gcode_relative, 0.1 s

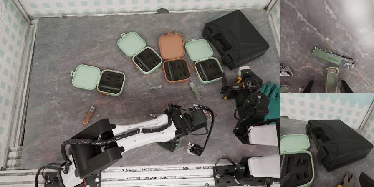R 353 -317 103, 98 -6 -19, -2 -98 18, 91. L 133 -51 25, 1 -2 -100, -84 54 -2, 38. Camera -20 47 880, 37 1 -93, -3 -100 -2

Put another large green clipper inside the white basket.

T2 G91 G1 X-0.5 Y0.4 Z-0.1 A0.0 B0.0 C0.0 S38.1
